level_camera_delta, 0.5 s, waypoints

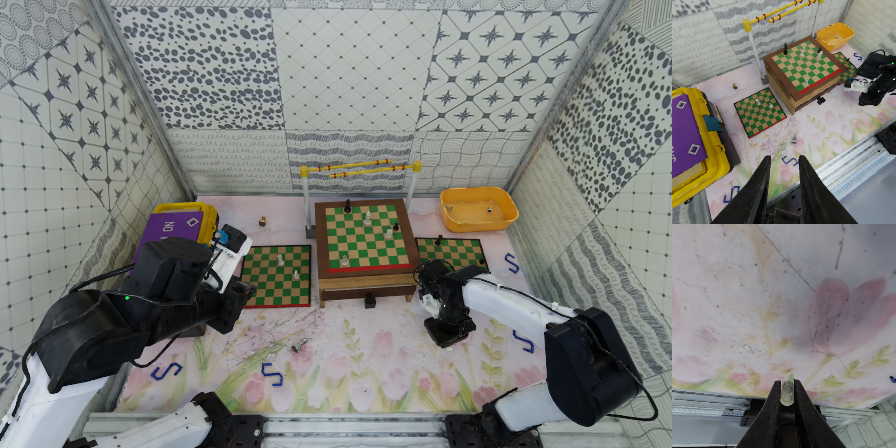R 279 819 288, 11 98 -14, 93 -5 36, 12. L -157 507 271, 35 70 62, 87 1 -50, 27. Camera 879, 1 78 63, 100 -1 0

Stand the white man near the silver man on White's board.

R277489532566490525488 L500500500500500500501
